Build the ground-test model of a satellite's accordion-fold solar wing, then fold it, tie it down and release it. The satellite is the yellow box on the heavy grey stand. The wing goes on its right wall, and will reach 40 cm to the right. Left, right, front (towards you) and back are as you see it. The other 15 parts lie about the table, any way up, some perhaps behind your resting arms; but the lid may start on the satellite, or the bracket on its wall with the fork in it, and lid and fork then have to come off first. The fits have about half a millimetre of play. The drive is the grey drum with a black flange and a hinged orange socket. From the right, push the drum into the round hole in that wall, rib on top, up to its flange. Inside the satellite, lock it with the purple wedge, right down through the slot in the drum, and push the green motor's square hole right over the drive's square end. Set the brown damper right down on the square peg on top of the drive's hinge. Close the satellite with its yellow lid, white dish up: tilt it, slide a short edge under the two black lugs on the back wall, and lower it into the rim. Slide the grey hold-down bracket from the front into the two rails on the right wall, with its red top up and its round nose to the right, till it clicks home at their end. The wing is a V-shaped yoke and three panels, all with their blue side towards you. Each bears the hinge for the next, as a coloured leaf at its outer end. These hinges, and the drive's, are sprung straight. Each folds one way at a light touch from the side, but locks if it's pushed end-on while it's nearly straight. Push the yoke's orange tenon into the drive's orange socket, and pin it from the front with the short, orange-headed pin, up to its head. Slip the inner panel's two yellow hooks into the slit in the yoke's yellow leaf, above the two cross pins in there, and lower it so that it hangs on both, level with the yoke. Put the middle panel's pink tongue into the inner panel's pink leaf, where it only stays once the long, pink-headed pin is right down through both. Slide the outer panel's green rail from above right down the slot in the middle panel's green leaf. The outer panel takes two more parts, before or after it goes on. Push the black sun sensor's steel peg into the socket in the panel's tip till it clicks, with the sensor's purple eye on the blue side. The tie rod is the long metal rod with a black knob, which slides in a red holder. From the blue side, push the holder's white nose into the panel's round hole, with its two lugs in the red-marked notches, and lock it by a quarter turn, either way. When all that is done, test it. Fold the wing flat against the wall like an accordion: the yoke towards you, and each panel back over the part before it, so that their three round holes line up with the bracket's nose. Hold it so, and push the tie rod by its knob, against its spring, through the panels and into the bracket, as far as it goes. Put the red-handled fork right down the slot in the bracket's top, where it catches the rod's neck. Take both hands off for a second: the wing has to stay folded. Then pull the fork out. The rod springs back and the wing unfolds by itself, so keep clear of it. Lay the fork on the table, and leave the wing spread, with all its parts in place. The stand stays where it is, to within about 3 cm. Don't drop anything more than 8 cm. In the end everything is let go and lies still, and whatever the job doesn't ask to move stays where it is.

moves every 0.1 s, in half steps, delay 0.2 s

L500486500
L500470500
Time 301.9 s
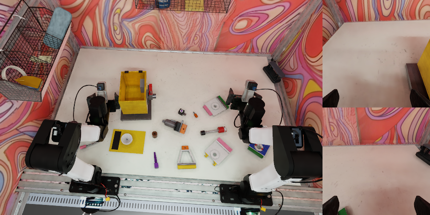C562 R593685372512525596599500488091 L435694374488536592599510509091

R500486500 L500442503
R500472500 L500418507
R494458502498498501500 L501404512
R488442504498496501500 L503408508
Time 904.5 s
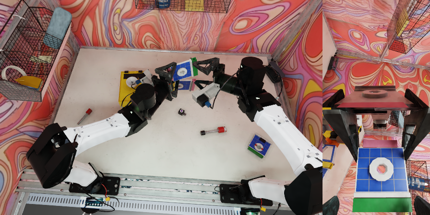C562 R530637359420524555479403512091 L515639364556497583480403510078

R500494500
R500494500
R500496500
R500496500
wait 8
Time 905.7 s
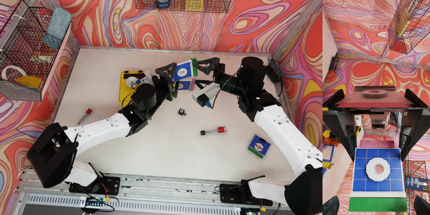C562 R530637359420523555479403511091 L515639364556497583480402510078

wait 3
R490502507500498500500
R479504513
R471506519
R472518526496498501500
R480526527
R485524526
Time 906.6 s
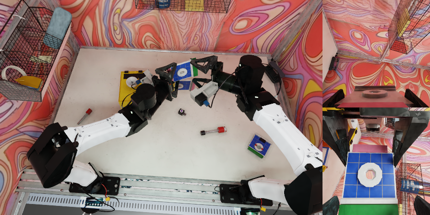C562 R527634359419521554480402508091 L515639364556497583480402510078

R484520522
R483516520
R489518518
R490520520
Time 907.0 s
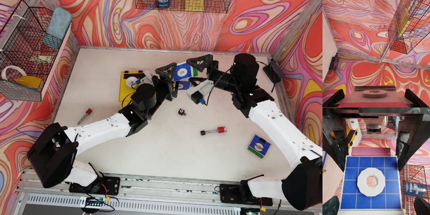C562 R524636361418522553480402510091 L515639364556497583480402510078

R489520523
R488520521
R491520519 L503498498
R497518517 L505498496
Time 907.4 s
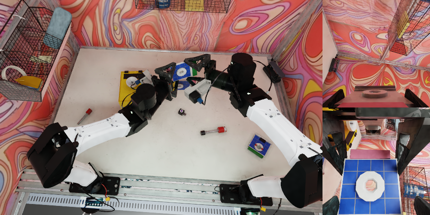C562 R523636362418522552480402510091 L515640365554498584480402510078

R500518517 L505496496
R500518517 L505498496
R500518517 L503498498
R500518517 L503498498
R500518517 L503498498
R499516516 L505496496
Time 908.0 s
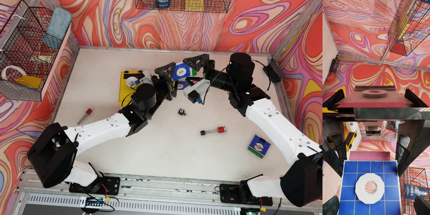C562 R522636362417522552480402510091 L514640365554498584481402510078

R502512513 L505494494
R504508509 L507490492502506496490
R504506509 L506486491502506496490
R504506509 L506486491502506496490
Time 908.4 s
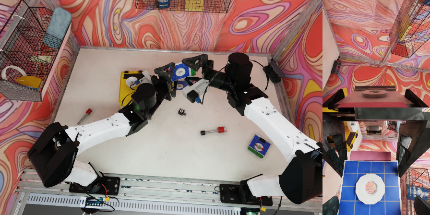C562 R521638363417522552480403511091 L514641366553499585482402511078

R504504509 L508486491502506496490
R506504508 L507486490504506495490
R506504508 L507486490504506495490
R506504508 L507486492504506495490
R506504508 L507486490504506495490
R506504508 L507486490504506495490
R503504508 L507486490504506495490
R503504508 L507486490504506495490
R502504506 L508486491504506495490
R503504508 L508486491504506495490
R502504506 L508486491504506495490
R503504508 L507486492504506495490
R503504508 L507486492504506495490
R505504506 L507486492504506495490
R502504506 L506486491502506496490
R502504506 L506486491502506496490
R502504506 L507486492502506496490
R505504506 L507486492502506496490
R505504506 L508488491502506496490
R505504506 L508488491502506496490
R502504506 L507486492502506496490
R502504506 L507486492502506496490
R501504504 L508488491502506496490
R501504504 L508488491502506496490
R502504503 L507486490502506496490
R502504503 L507486490502506496490
R502504503 L508488491502506496490
R502504503 L507486490502506496490
R502504503 L507486490502506496490
R502504503 L508488491502506496490
R502504503 L508488491502506496490
R502504503 L507486490502506496490
R502504503 L507488490502506496490
R502504503 L508488491502506496490
R502504503 L508488491502506496490
R502504503 L507488490502506496490
R502504503 L507486490502506496490
R502502503 L508488491502506496490
R502504503 L508488491502506496490
R502502503 L507486490502506496490
R501504502 L507486490502506496490
R501504502 L507486490502506496490
R501502502 L507488490502506496490
R501502502 L507486490502506496490
R501502502 L507486490502506496490
R501502502 L508488491502506496490
R502502503 L507488490502506496490
R501504502 L507488490502506496490
L508488491502506496490
R501504502 L508486491502506496490
R501502502 L507488490502506496490
R501502502 L507486490502506496490
L507488490502506496490
R501502502 L507488490502506496490
R502502503 L507488490502506496490
L507488490502506496490
L507488490502506496490
L508488491502506496490
L508488491502506496490
L508488491502506496490
R501502502500500500460 L508488491502506496490
R501502502500500500460 L508488491502506496490
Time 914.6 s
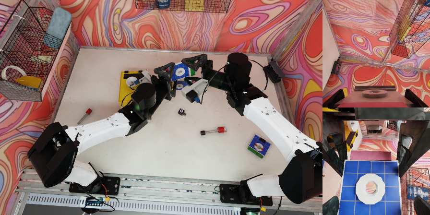C562 R521638363418523552480403511091 L514641366553499585482402511078

R500496500503500500460 L510494490500506497490
R500502497500500500460 L510486490502506493490
R500498497500500500460 L510490490502506496490
R500496497500498503476 L512496489500506500490
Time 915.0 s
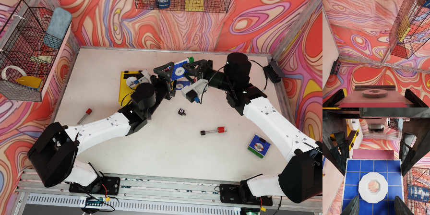C562 R521638364418523553479403511034 L513641366552498585480402510078

R494498492498496504494 L515496487501510502490
R493496490498494504500 L517498485501510502490
R493496490498494504500 L517498485501510502490
R493496490498496504500 L517498485501510502490
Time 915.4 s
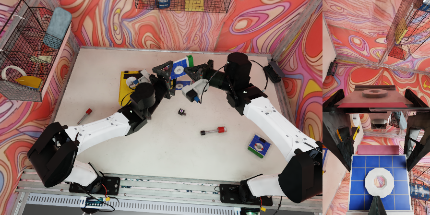C562 R522639365420524555478403510000 L512640367551497586478403510078

R493496490498496504500 L517498485501510502490
R493496490498494504500 L517498485502510503490
R493496490498494504500 L517498485502510503490
R493496490498496504500 L517498485501510502490
R493496490498496504500 L515498487501510502490
R493496490498494504500 L515498487501510502490
R493496490498494504500 L515498487502510503490
R493496490498496504500 L515498487502510503490
R493496490498496504500 L515498487501510502490
R494496492498496504500 L515498487501510502490
R493496490498496504500 L515498487501510502490
R493496490498494504500 L515498487502510503490
R493496490498494504500 L515498487501510502490
R493496490498494504540 L515500487501508502490
R493496490498496504540 L515500487501508502490
R494498492497496502540 L515496487501508502490
R497506492494498502540 L513488488504508499490
R497508492494498502540 L513486488506508498490
R498510494493498500526 L511480487506506495490
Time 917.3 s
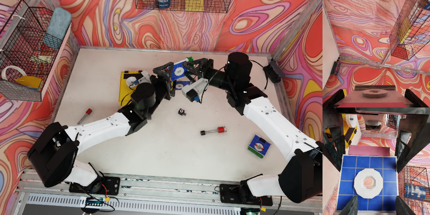C562 R521637364419522554479402508055 L513642366552500585481402512078

R499510496493500500510 L509476488507506492490
R499510496493500500500 L509476488507504492490
R499510496493500500500 L509476488506504491490
R499510496494500499500 L509476488506504491490
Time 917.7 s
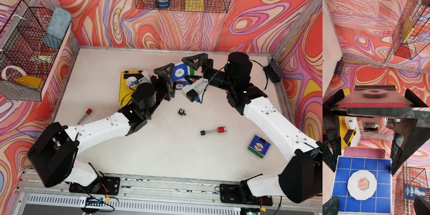C562 R521637364418521553480402508090 L513643366553502585484402512078

R500510497493500500500 L509476488506504491490
R500510497494500499500 L509476488506504491490
R499510496494500499500 L509476488506504491490
R499510496493500500500 L508476491506504491490
R500510497493500500500 L508476491506504491490
R499510496494500499500 L508476491506504491490
R499510496494500499500 L508476491506504491490
R499510496494500499500 L508476491506504491490
R499510496493500500500 L508476491506504491490
R500510497494500499500 L508476491506504491490
R499510496494500499500 L508476491506504491490
R499510496494500499500 L507476490506504491490
R500510497493500500500 L508476491506504491490
R500510497494500499500 L508476491506504491490
R514508489493500500500 L508476491506504491490
R527506483493500500500 L508476491506504491490
R529506481493500500500 L508476491506504491490
R532508479494500499500 L505480494505504494490
R530512480493502498500 L500486497
R531516482493502498500 L496490501
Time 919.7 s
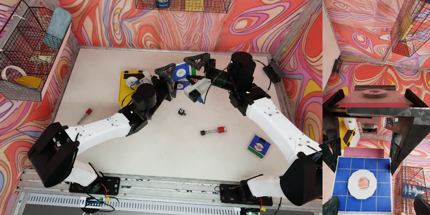C562 R523635362417520552481402508090 L515641365555499584482402511078

R533516483493502498500 L492492503
R531516485493502498500 L489494508500494497490
R532516486493504498500 L484496512499492498490
R534514485495504496500 L481496514499490498490
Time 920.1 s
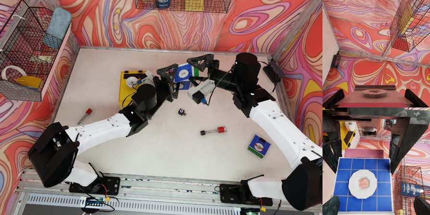C562 R525634360417520552481402508090 L517640363558498581481402511078

R532516489495504496500 L479498515500488500490
R527514493496504495500 L476498518500486500490
R524514495498506497500 L473500520498484501490
R522514496498506497500 L472502523498484501490
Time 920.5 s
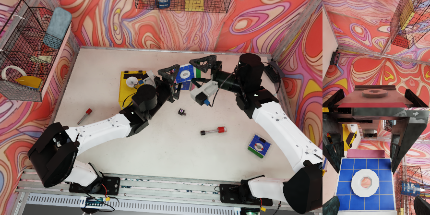C562 R527634359416521551481402509090 L518640362561497580480403511078

R520512497498506497500 L472502523498484501490
R520510497498506497500 L472502523498484501490
R520510497498506497500 L472502523498484501490
R520510497498506497500 L472502523498484501490
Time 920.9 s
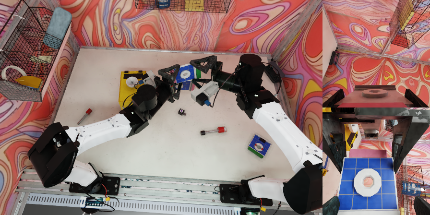C562 R527635359416521551481402510090 L518639362561497579480403511078

R519510499 L471502521498484501490
R518508497 L473502520498484501490
R515506497 L474504519497486502490
R502502486 L477512522496486505490
R491502474495490504500 L477524527496484508490
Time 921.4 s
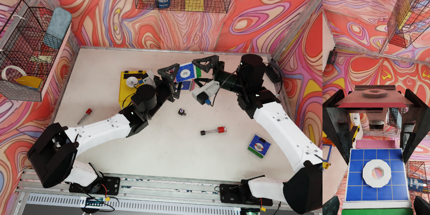C562 R530636361420523555479403510091 L518637362561494579478403510078

R489502471494488505500 L476524528496484508490
R487502469494488505500 L476522528496482508490
R485504469492486506500 L474524529494482509490
R485504469492486506500 L474524529494482509490
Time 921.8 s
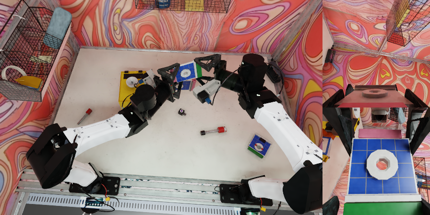C562 R532636362422523558478403509091 L518637361562494578477403510078

R494502462492488506500 L473524530496482508490
R502500459491490504500 L471524531496484508490
R504500455492490503500 L469524533496484508490
R495502459491488504500 L469524533496482508490
R480506463491486504500 L468526534494480509490
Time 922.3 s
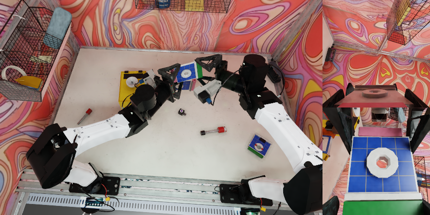C562 R533635362423523560478403508091 L519637360563493577477403510078

R472508469491486504500 L464526536494478509490
R466508471491486504500 L466526535494478509490
R465508473491486504500 L466526535494478509490
R467508472489484506500 L466526535494478509490
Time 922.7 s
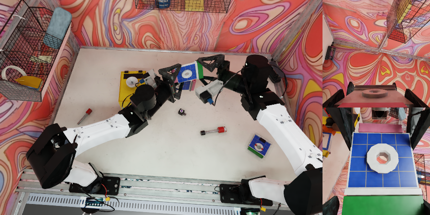C562 R535635362424523561478403508091 L519636360564493576477403510078

R469508471490484507500 L464526536494478509490
R469506468490482507500 L466526535496478508490
R471506467490482507500 L468524534496480508490
R471506467490482507500 L469524533496480508490
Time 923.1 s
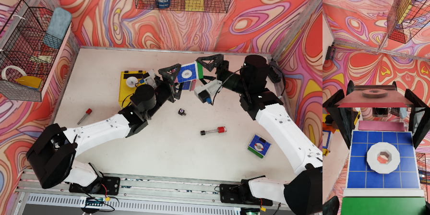C562 R534635363425523562477403508091 L519637360564494577477403511078

R471506467490482507500 L469524533496480508490
R471506467489482506500 L469524533496480508490
R471506467489482506500 L469524533496480508490
R471506467490482507500 L469524533496480508490
R469506465490482507500 L470524530496482508490
R471504464489482508500 L475522526495482506490
R471506464488480507500 L485520516496488505490
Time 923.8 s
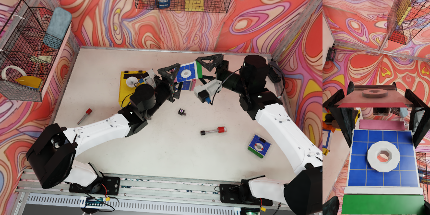C562 R534636363426523563477403508091 L518637361563494578478403510078

R470506463488480507500 L493518510495492504490
R470508463488480507500 L494518509495494504490
R470508463488480507500 L496518508495494504490
R470506463488480507500 L496518508495494504490
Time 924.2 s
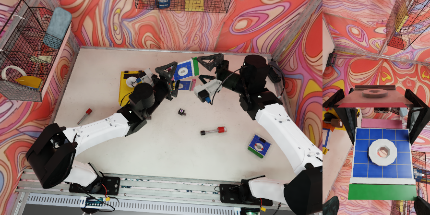C562 R534635364426523563477403508091 L516637363560495580479403509078

R470508463488480507500 L496518508495494504490
R470506463488480507500 L496518508495494504490
R470508463488480507500 L496518508495494504490
R470506463488480507500 L496518508495496504490
R470506463488480507500 L498516504
R470506463488480507500 L501516502
R470502463490480507500 L508516497
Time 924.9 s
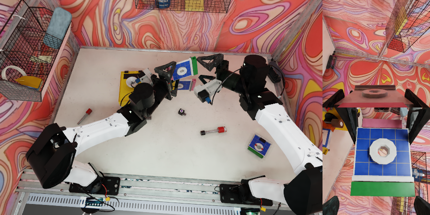C562 R534636364426523563477403508091 L515638364557495582479403509078

R470500463492480509500 L509516496498504504490
R500500500500500500500 L500500500500500500490
hold
R494498495
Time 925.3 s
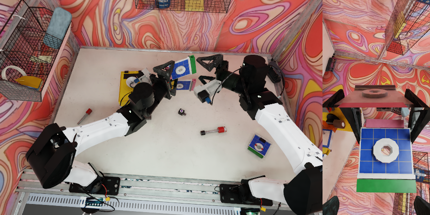C562 R534636364426524563476403509091 L514638365555495583478403509078

R484492482501490504500 L505500496
R479486475499486506500 L505500496
R477486472500484507500 L502500499500500500490
R474484472500482507500 L500500500
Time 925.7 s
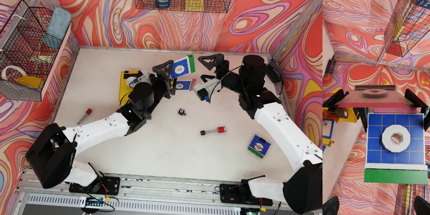C562 R537638367431526568474404511091 L513638366554495584478403508078

R474484472499482508500
R474486472499482508500 L505500496
R474484472499482508500 L505500496
R474484472499482508500 L506500495
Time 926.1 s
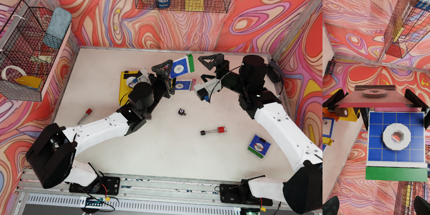C562 R537638367432526568474404511091 L512638366552495585478403508078

R474484472499482508500 L505500496
R474484472499482508500 L505500496
R474484472499482508500 L505500496
R474486472499482508500 L505500496
R478486474500484507500 L505500496
R485486479499488506500 L505500496
R487488482499490506500 L505500496
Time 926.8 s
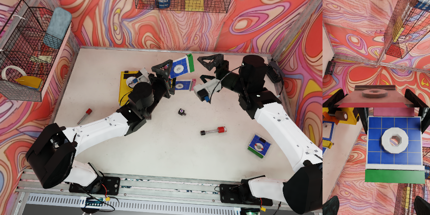C562 R536638366430526566475404511091 L512638366552495585478403508078

R488488484501492504500 L505500496
R488488484501492504500 L505500496
R488488484501492504500 L503500498
R488488484501492504500 L503500498
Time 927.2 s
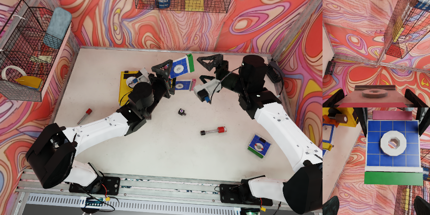C562 R536638365429526565475404510091 L512638366552495585478403508078

R489488486501492504500 L503500498
R489488486501492504500 L503500498
R492488486501494504500 L505500496
R493488488500494503500 L503500498
R493490488
R493490488
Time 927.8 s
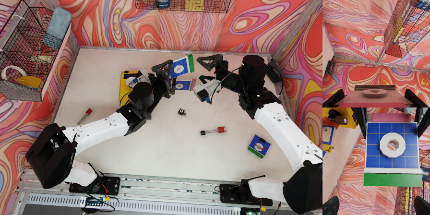C562 R535638365428525564475404510091 L512638366553495585478403508078

R493490488
R494490489
R494490489
R496490491
R496490491
R496490491
R496490491
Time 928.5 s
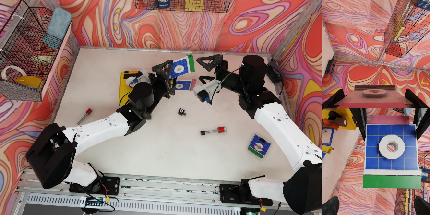C562 R535638365427525563476404510091 L512638366553495585478403508078

R496490491
R497492492
R498494494
R498496497
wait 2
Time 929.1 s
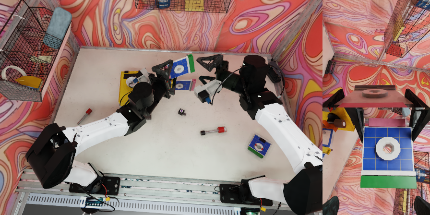C562 R535637364426525563476403510091 L512638366553495585478403508078

R500500500
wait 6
R494500495498496501500 L508504494498504501490
R487498489497492502500 L513506491498506501490
R483500487498492504500 L514508489498508501490
R482498486498490504500 L516512491498508504490
R481498484498490504500 L519514489498508504490
R483498487498492504500 L517516490498508504490
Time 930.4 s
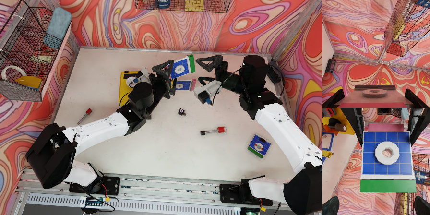C562 R533637362424525560477403510091 L513638366555495584478403509078

R483498487498492504500 L512516493498506504490
R482498486498492504500 L508516497
R486498488498492504500 L506516498
R488500491 L504516499
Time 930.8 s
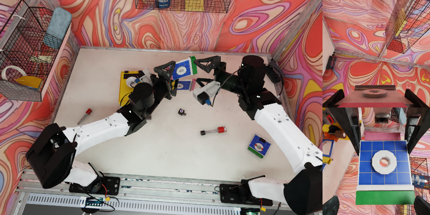C562 R531637361422524557478403511091 L514638364557495582478403509078

R492500493 L504516499
R495500496 L504516499
R495500496 L504516499
R495500496 L504514499
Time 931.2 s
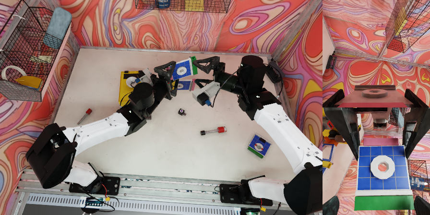C562 R530636360420524555479403512091 L515638364558495582478403509078

R496500498 L503514500
R496500498 L503512500
R496500498 L502512499
R496500498 L501512502
R496500498 L500512500
R496500498 L500512500
L501512502
L501510502
